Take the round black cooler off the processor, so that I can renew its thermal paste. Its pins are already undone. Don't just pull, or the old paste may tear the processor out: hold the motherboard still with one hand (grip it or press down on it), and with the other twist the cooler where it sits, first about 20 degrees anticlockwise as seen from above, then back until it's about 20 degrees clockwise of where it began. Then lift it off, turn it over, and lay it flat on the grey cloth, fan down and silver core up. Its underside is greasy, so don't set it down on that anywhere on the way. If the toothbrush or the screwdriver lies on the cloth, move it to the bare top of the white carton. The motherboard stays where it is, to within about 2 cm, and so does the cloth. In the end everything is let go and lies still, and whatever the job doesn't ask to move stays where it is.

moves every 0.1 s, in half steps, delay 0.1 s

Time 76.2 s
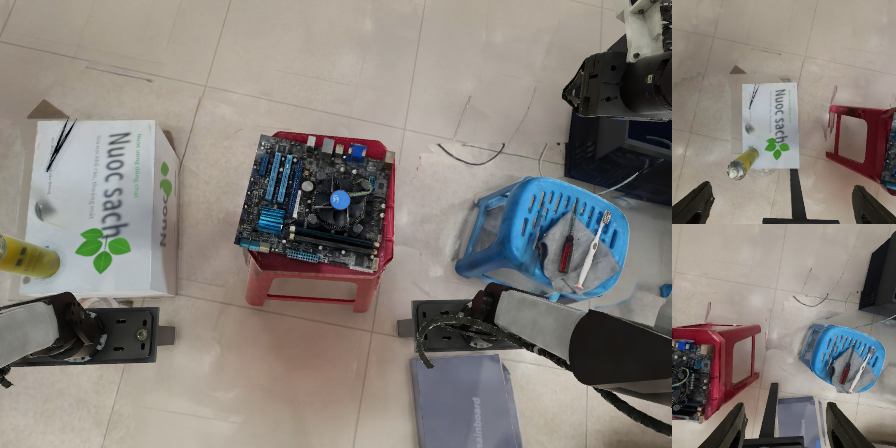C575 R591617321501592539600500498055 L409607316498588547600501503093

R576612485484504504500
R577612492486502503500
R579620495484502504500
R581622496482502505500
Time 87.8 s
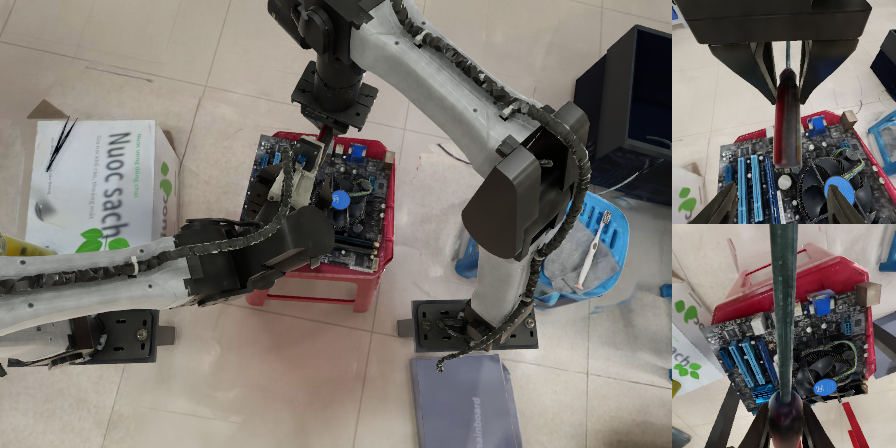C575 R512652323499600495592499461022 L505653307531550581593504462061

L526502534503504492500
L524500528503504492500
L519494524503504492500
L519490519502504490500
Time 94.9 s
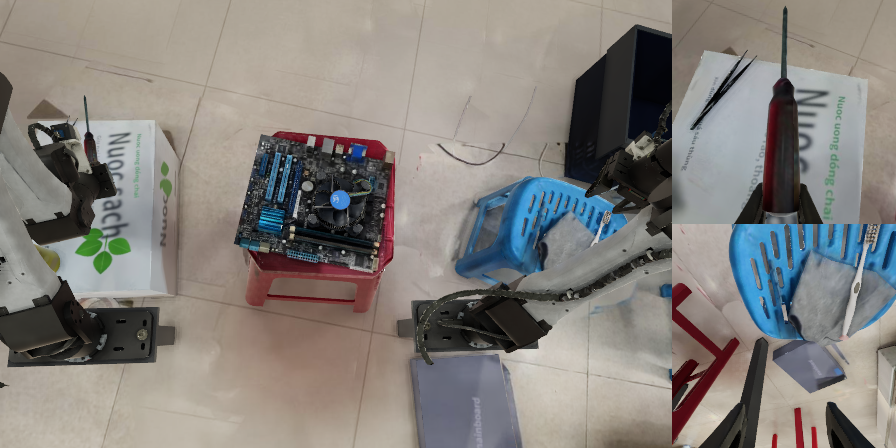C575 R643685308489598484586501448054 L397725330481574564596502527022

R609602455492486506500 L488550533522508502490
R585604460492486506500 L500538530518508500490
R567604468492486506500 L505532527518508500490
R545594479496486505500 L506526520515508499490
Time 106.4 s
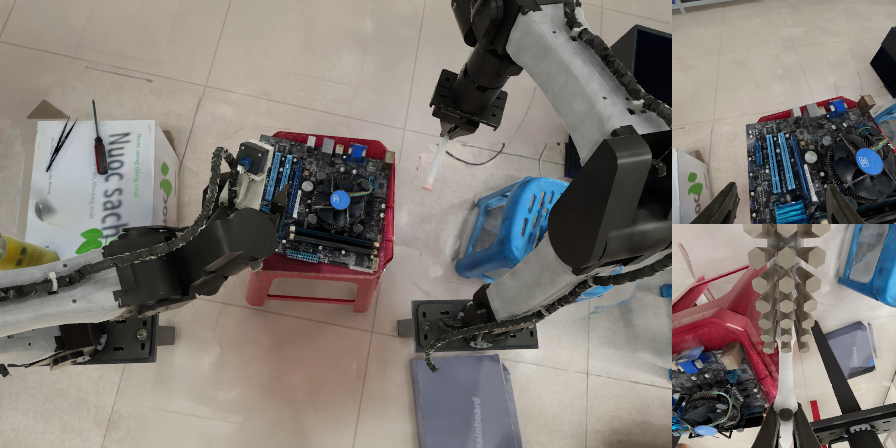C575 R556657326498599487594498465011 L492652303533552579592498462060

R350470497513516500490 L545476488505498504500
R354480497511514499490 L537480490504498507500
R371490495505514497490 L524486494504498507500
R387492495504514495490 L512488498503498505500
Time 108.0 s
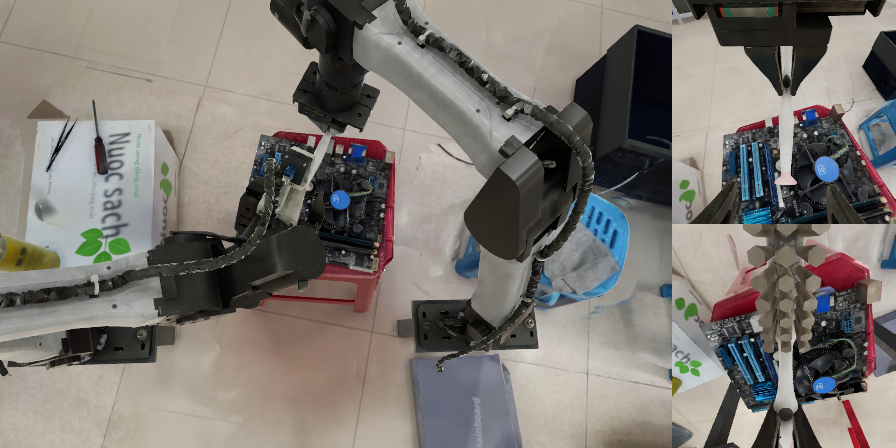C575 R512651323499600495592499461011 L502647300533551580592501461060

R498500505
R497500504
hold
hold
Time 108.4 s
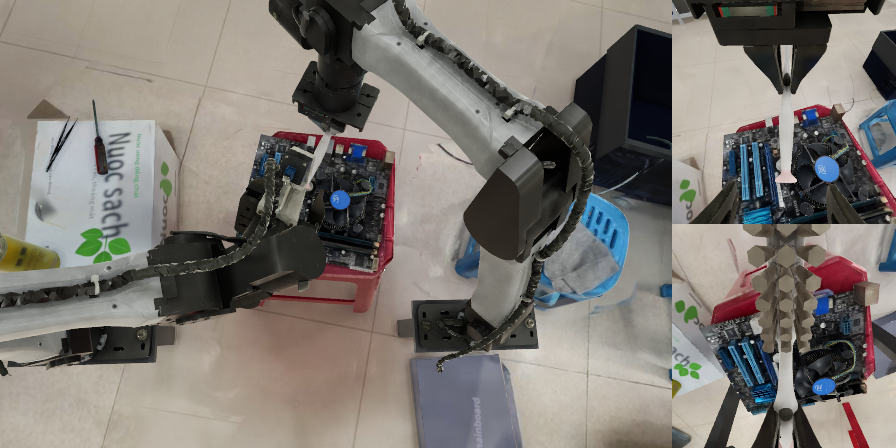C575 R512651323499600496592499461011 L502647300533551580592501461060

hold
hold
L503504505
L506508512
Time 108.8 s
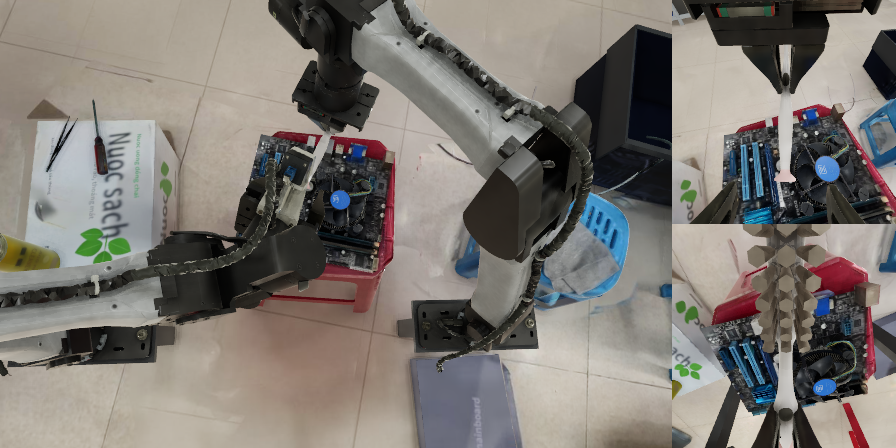C575 R512651323499600496592499461011 L502647300533551580592502461060

L516518526
L523524540
L527524547
L530518545498502492500
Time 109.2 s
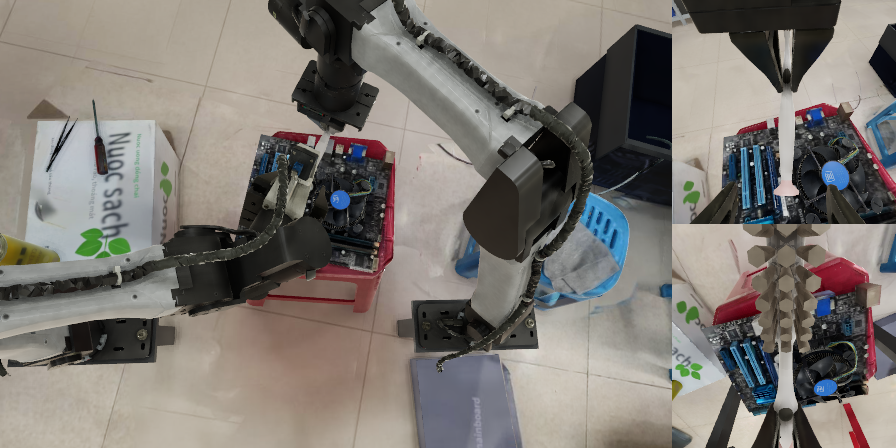C575 R512651324499600496592499461011 L503653305530552580592505462060

L533510537499504489500
L530504532499504489500
L524502521500504491500
L519500515500504491500
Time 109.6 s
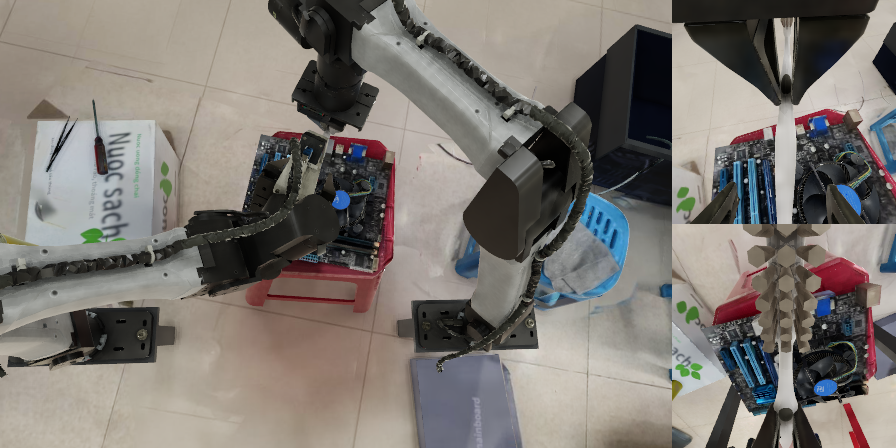C575 R512651324499600496592499461011 L506655309530552580592504462060

L514496509501504493460
L510496506499502494460
L507496505499502494460
L507498505499502494480
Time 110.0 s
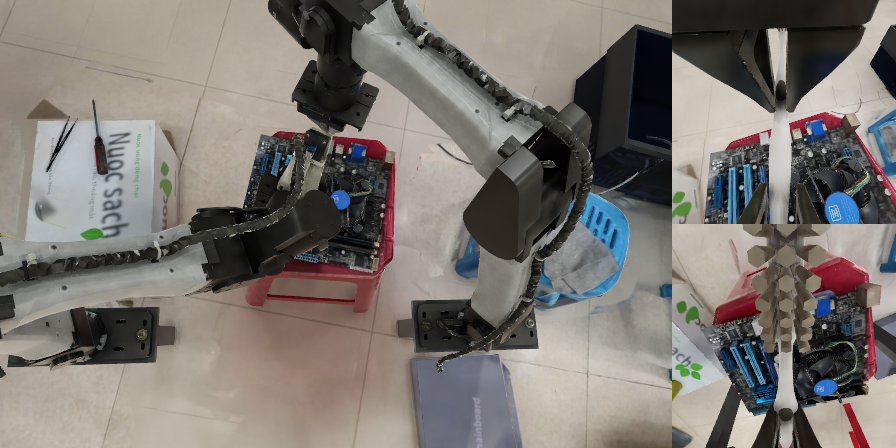C575 R512651323500600496592499461011 L507655310532551580592503461012

L506498503499502494490
L508498503499502494490
L507498501500502496490
L507498501
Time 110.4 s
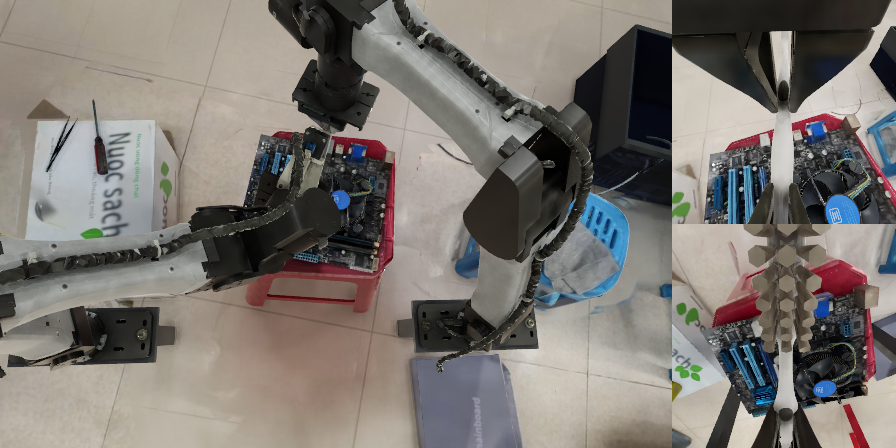C575 R512651324500600497592499460011 L507655311532551580592503462011

L506498499
L504498500
L504498500
L504498498
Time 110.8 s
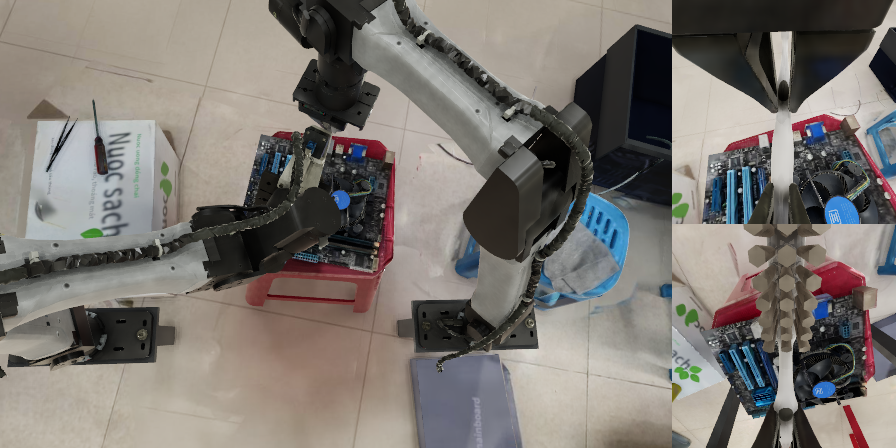C575 R512651324500600497592499460011 L507655311532551580592502461011

L502498499
R498502496 L502498499
R496502497
R496502497
R498502496
R498500496
R498500496
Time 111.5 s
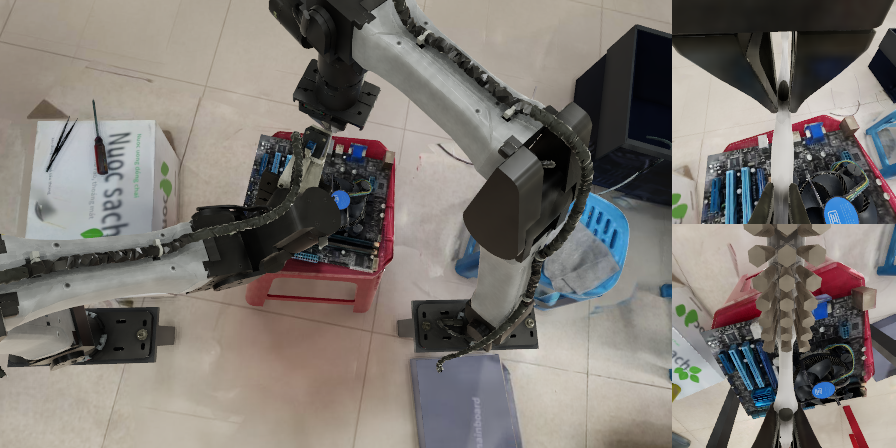C575 R512651324500600497592499460011 L507655311532551580592502461011

R498500496
R498500496
R498500496
hold
hold
R498502496
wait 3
R498500496
hold
hold
R499500498499500503540
R499500498499500503540
R501498502502500499533
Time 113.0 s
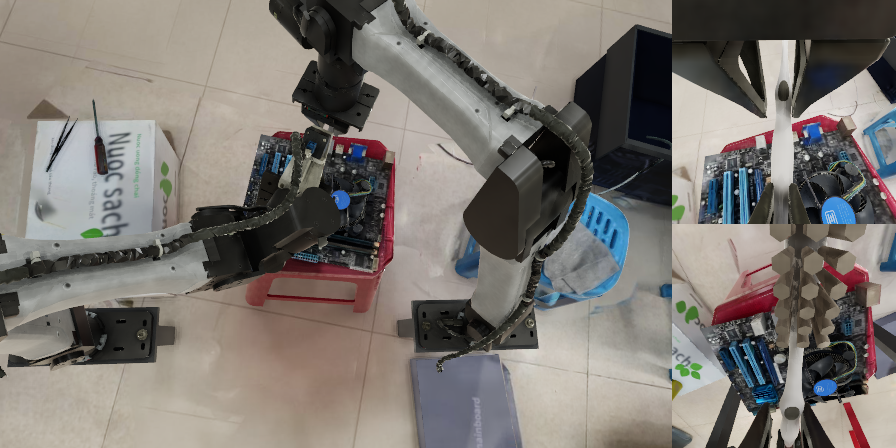C575 R510652322496600493592501461049 L509654311535550579592499460011

R514496513508502494506 L491506500
R518496518509502491500 L488508499497498506490
R518496518509502491500 L490508498497498506490
R517496516510502493500 L490506498497498506490
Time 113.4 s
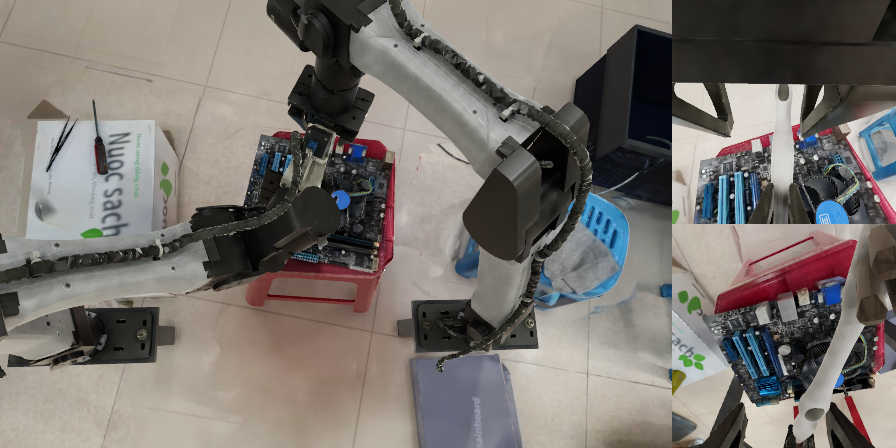C575 R510652322496600493592501461054 L509655311535550579592500460011

R513494511506502495500 L493504499
R511486512509500495500 L496500500
R509476513509500495500
R512454523517500493500
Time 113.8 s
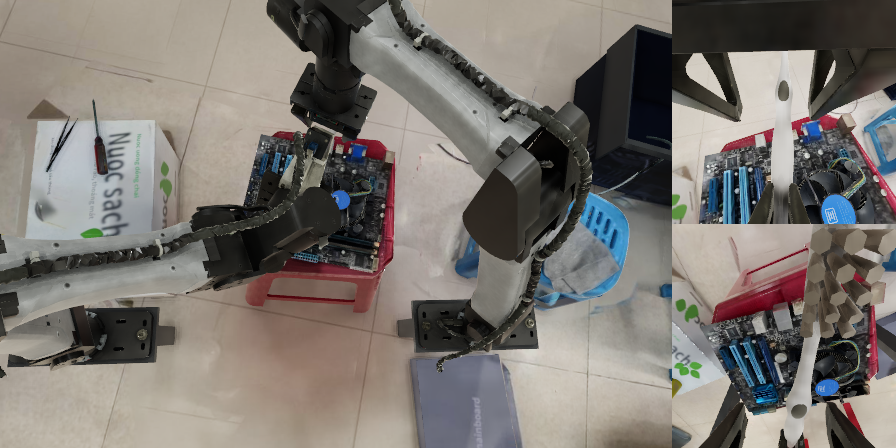C575 R511652323499600496592499461054 L508656311534552579592502460011

R517436529520502492500 L501496502
R539442527516506492500 L486498507500496496490
R560456521508510494500 L471504513500492496490
R591484507492518502500 L428516531496484497490
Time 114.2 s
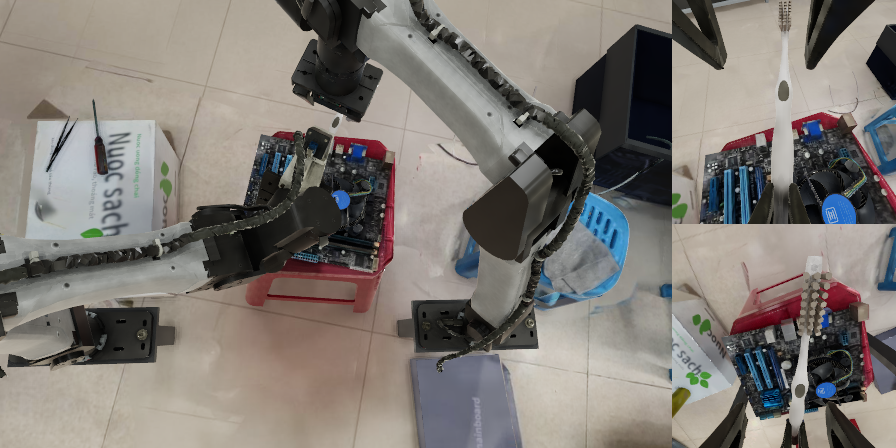C575 R513644328501600506592502460054 L508655311533552579592502460011

R610494499480522510500 L391534541495478498490
R615506488473524518500 L362546551491474500490
R602514483470522525500 L359548550490474498490
R573532476469518527500 L364546550492474497490
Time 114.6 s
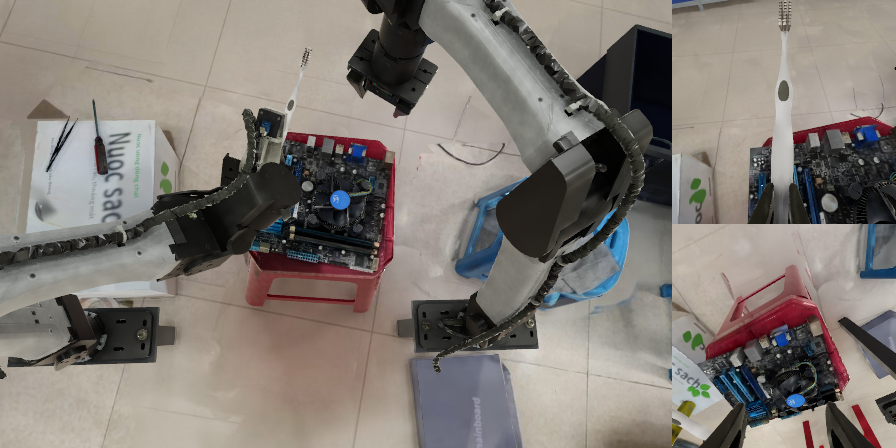C575 R535645331499600496583498444054 L486660320519555581597501476011

R548542475472514528500 L367546548492476497490
R514554475478510527500 L367546548492478497490
R492562477483510524500 L367546548493480499490
R477560482490508523500 L372544548493482499490
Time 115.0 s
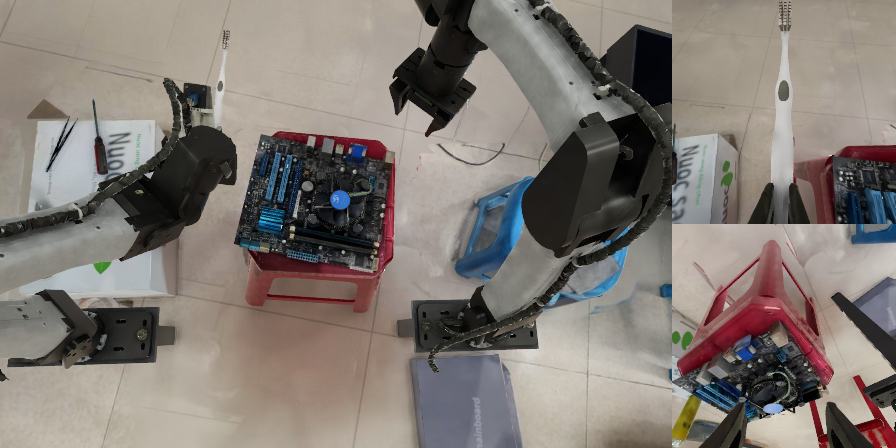C575 R544655327491598481577495437054 L461667329503559581600499497011

R476556488493508522500 L375544547493484499490
R477544494496508518500 L378548547493486499490
R482538496497508515500 L381560544491486500490
R486528498496508513500 L396584529489488501490
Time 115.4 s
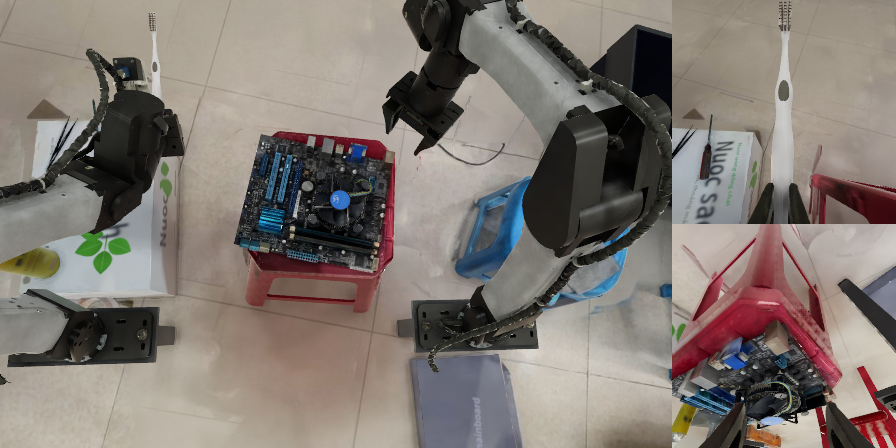C575 R542663325485596478577497436054 L438672339490562578599498514011

R488522495495508512500 L413598518491490500490
R489514497496506509500 L436622502494494501490
R490512494495506507500 L446636492497494499490
R492508493494504505500 L455640487502494499490
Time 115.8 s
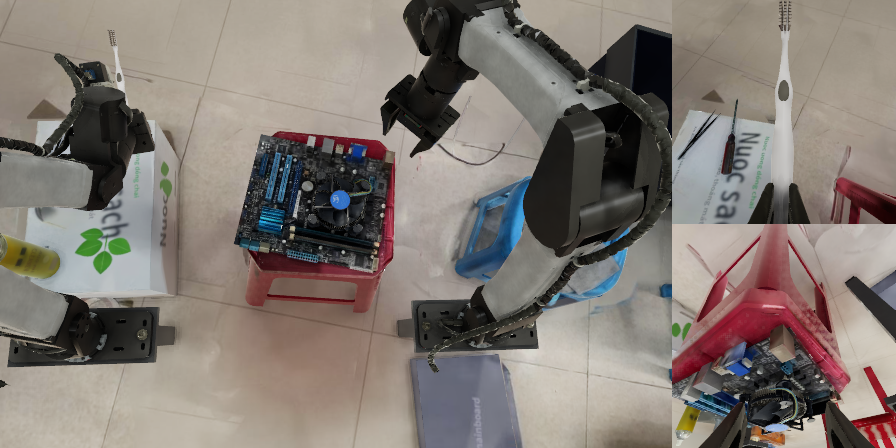C575 R542665325483596479576499435054 L424688340483568572597500523011

R493508490494504505500 L457632491506492499490
R494508489494504505500 L457620500513492500490
R494508489494504505500 L457614504516490501490
R495506491494504505500 L464598512518492500490
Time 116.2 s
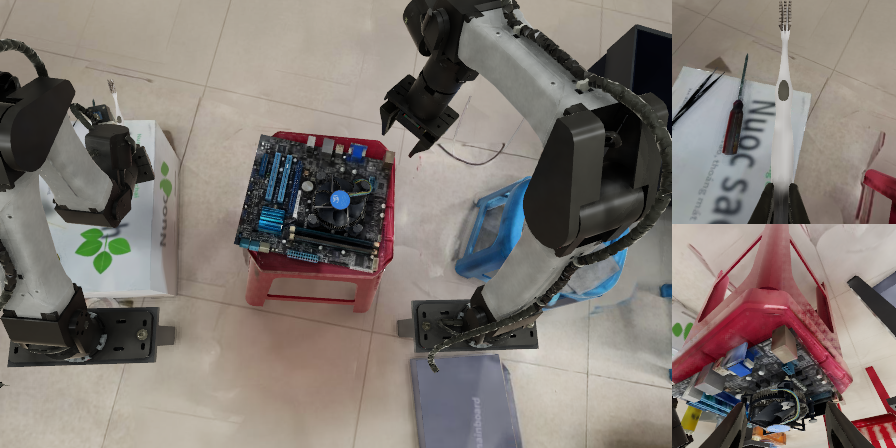C575 R541665325482596478575499434054 L416715335477573564595503530011

R495502496496502505500 L471584513518496500490
L483566511516498501490
L493558504512502501490
L500550496507504501490
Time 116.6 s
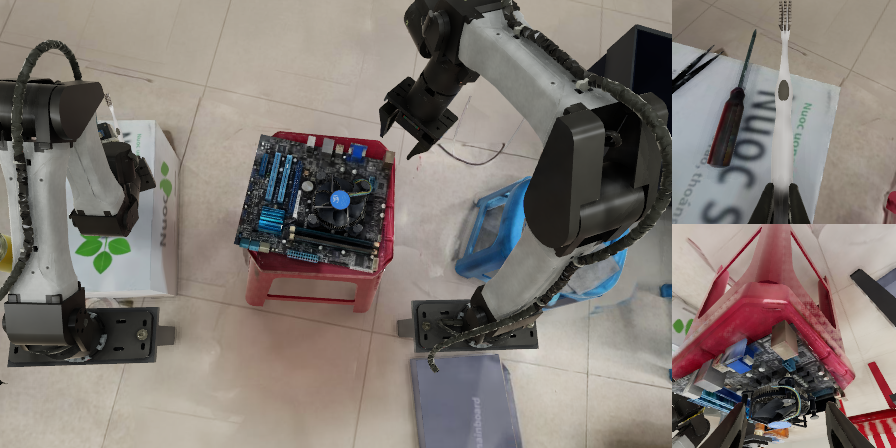C575 R540665325479595477574500433054 L411731337474570567593501536011

R502504499 L502546490
R502504499 L501542484
L502538481
L500530478
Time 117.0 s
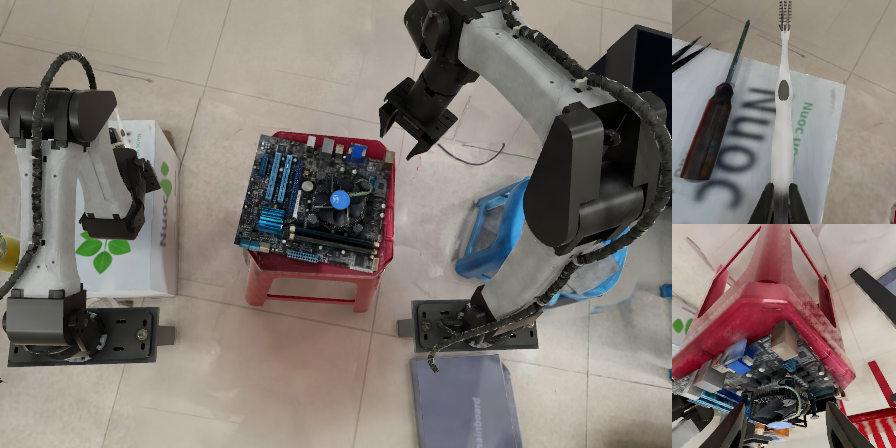C575 R540666324479595477574500433054 L411738339474567570593499536011

L501524477
L501518475496504500490
L501516475494504501490
L500514473494504501490
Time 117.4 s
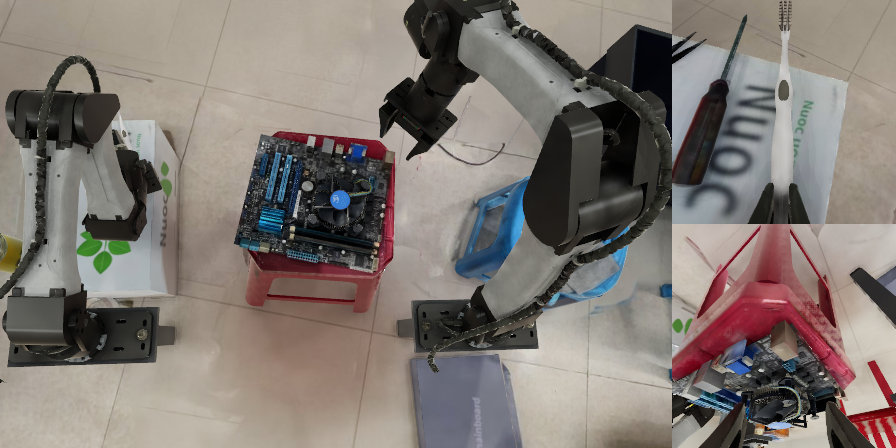C575 R540666324479595476574500433054 L411740339474566570594499535011

L500516473494504501490
L500516473494504501490
L500516473494504501490
L501512477
L501508484
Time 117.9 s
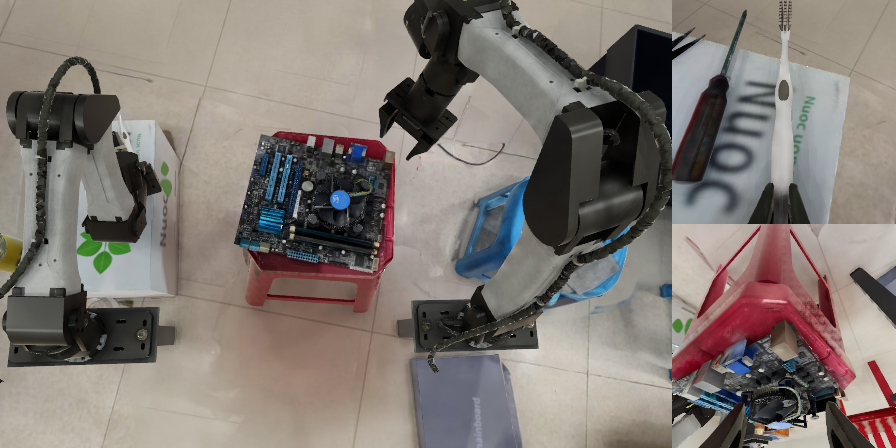C575 R540666324479595476574500433054 L411741338475567570594499535011

L502502490
hold
hold
hold
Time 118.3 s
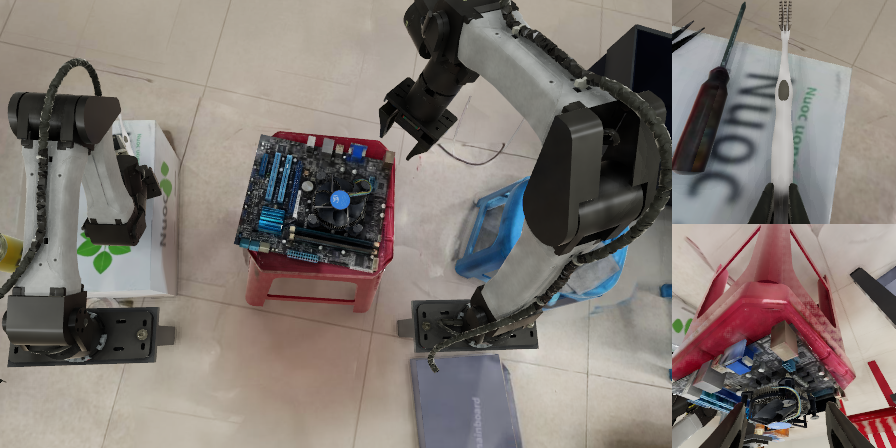C575 R540666324479595476574500433054 L411741337475568569594500534011

hold
hold
L500500500500500500530
L500500500500500500530
L500502500500500500523
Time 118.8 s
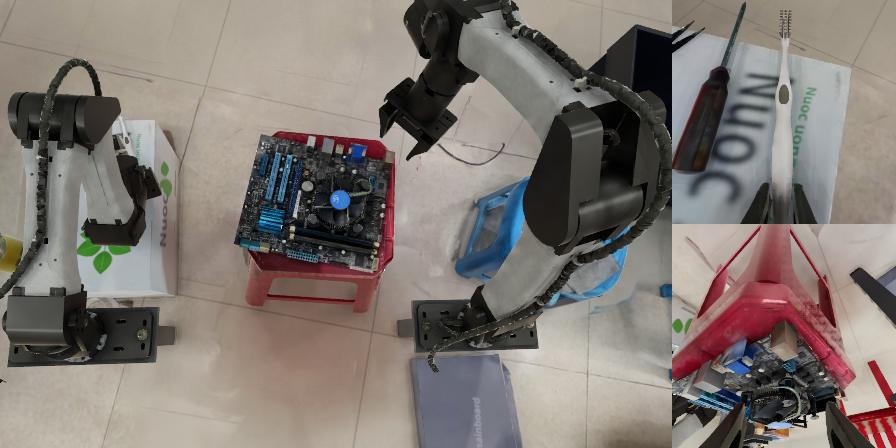C575 R540666324479595476574500433054 L411741337475568569594500534028

hold
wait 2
L500488500
L500476500
L500442500
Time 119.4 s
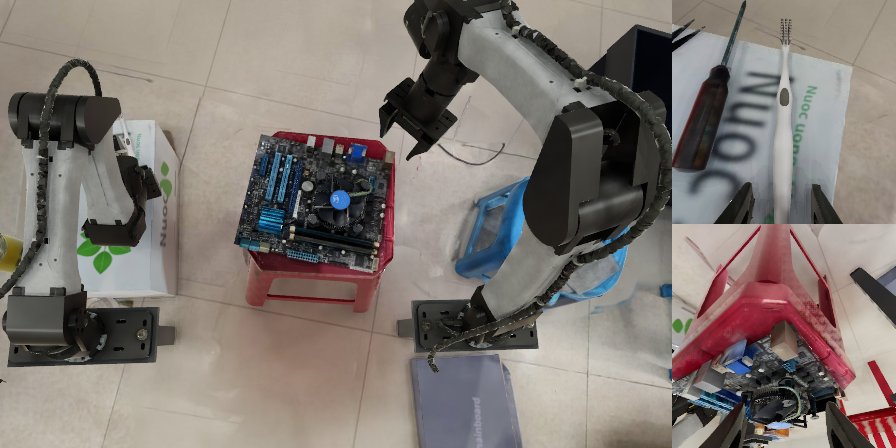C575 R540666324479595476574500433054 L411742336475568569594500534040

L501406511
L513370520504504500500
L523360518502506499500
L541360497493512499500
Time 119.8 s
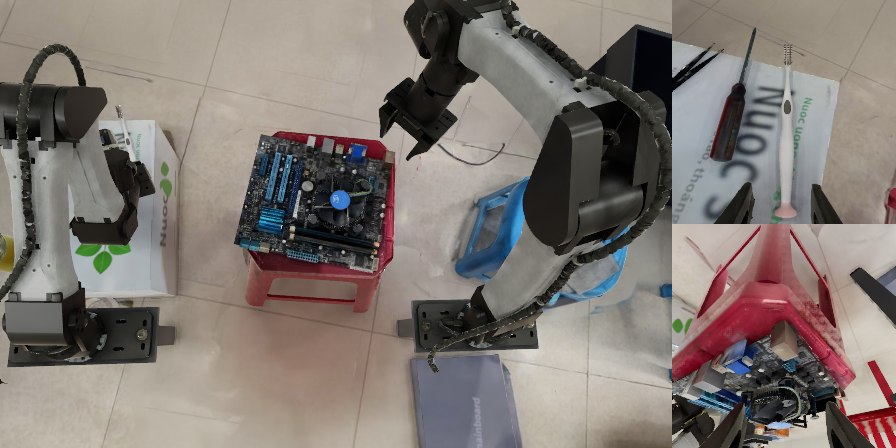C575 R540666324479595476574500433054 L411727335475568569594500533040

L556368478486516498500
L567372463479520499500
L565380453473520500500
L563386447469518500540
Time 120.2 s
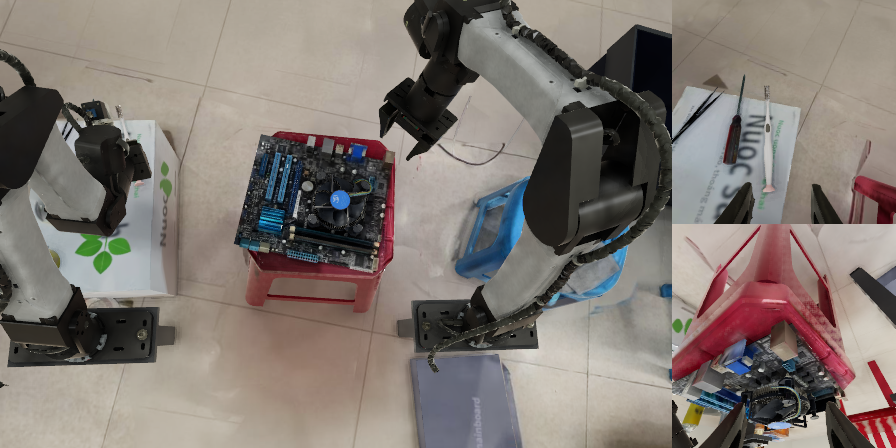C575 R540666324479595476574500433054 L420701335482567572597499524040

L560396433462518501540
L560406424456516502535
L560404424456516502515
L570418418457514504508
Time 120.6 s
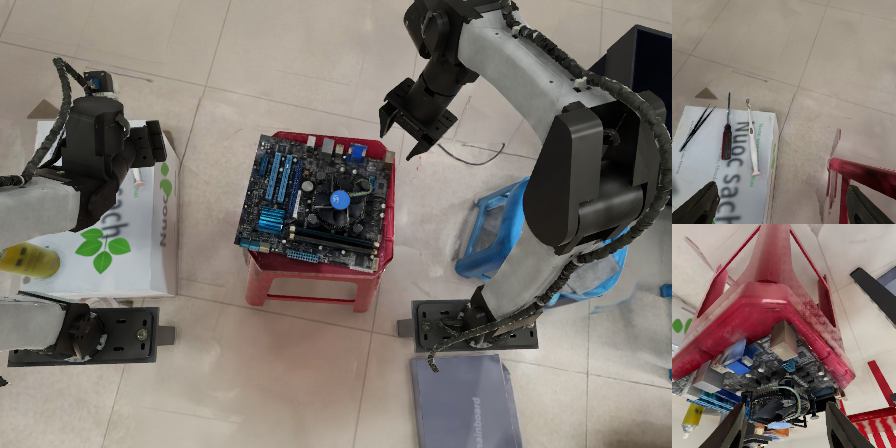C575 R540666324479595476574500433054 L432677332492570571599500512089

L578432412460514505500
L595460406463512506500
L604472405468508508500
L612476412474504507500
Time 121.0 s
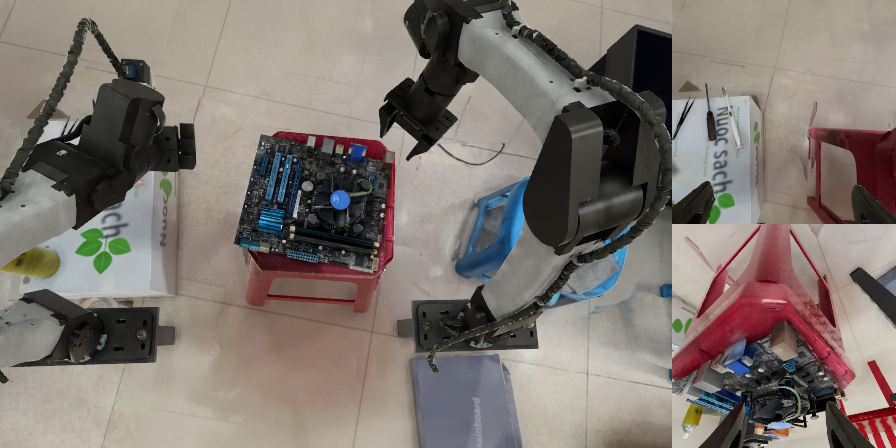C575 R540666324479595476574500433054 L453664321502580559600501495093

L614476420480500506500
R500502500500500500460 L612474429485496506500
R500506500500500500460 L611470431487496505500
R500516500500500500464 L614466437488496504500
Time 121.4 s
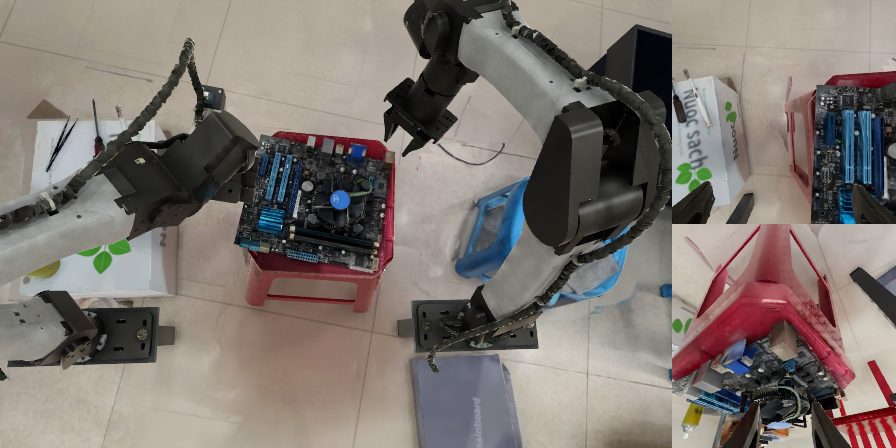C575 R541666324479595476574499433025 L474662311506586551599501486093

R499524503502500499484 L614464438490498503500
R498526505 L611474440491498505500
R497526511 L606484443489500506500
R494520514505500502500 L591498455490498507500
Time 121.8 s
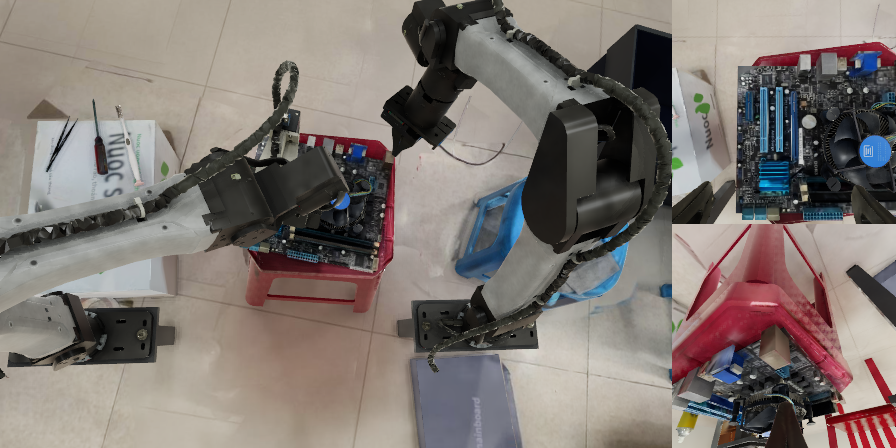C575 R541669323480594474574497433000 L498658302510588546598499480093

R494518514505500502500 L579508461492500506500
R494512514505502502500 L560512469494500505500
R495510512505502502500 L549514472494500505500
R495504512505500502500 L533506481495500503500
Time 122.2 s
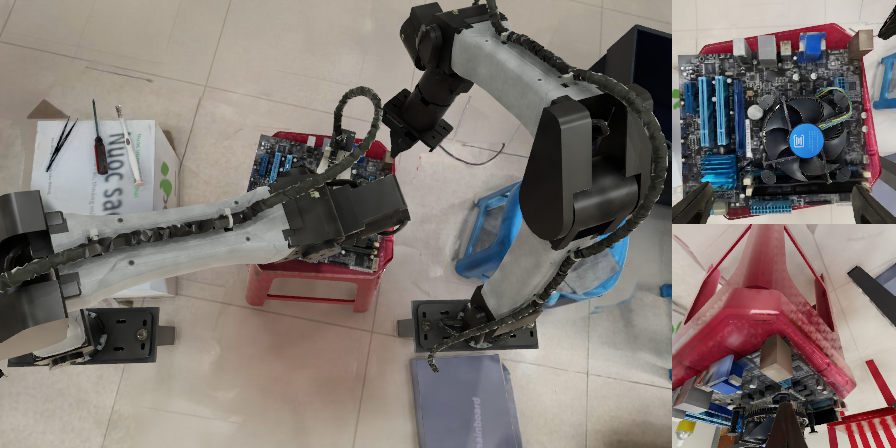C575 R541672323480594474574497433000 L513662297510590542597500477093

R496504509 L519500485
R496502509 L505492488
R496502509 L502486490
R496502509 L500486491
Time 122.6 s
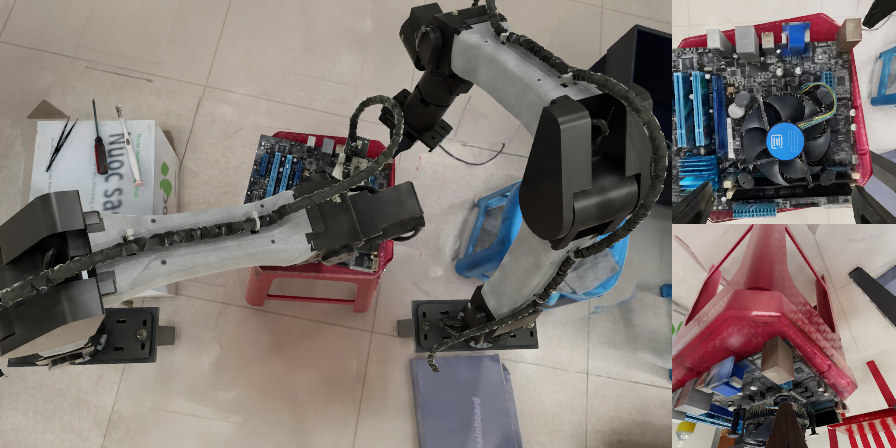C575 R541672323480595474574498433000 L517664296510591541597500477093

R496502509 L497488490
R497502508 L497488490
R498500505 L497488490
L495490491
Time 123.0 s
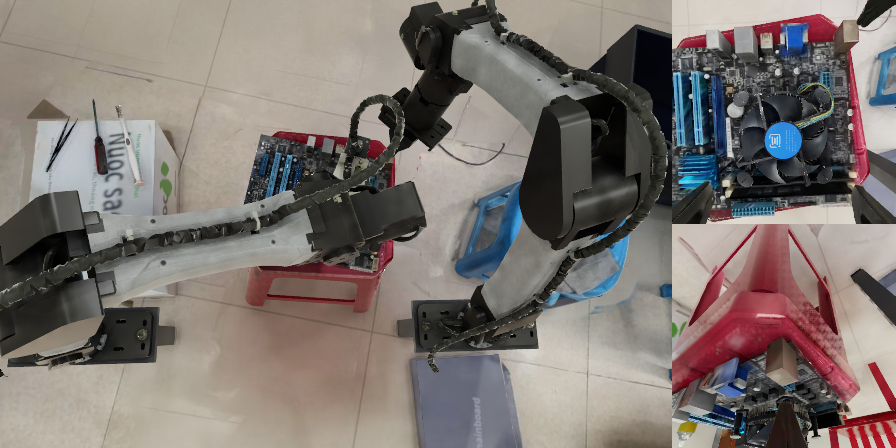C575 R541672324479595476574499433000 L517663295510591541597500477093

L495494494
L495498498
L498498501
L501496502
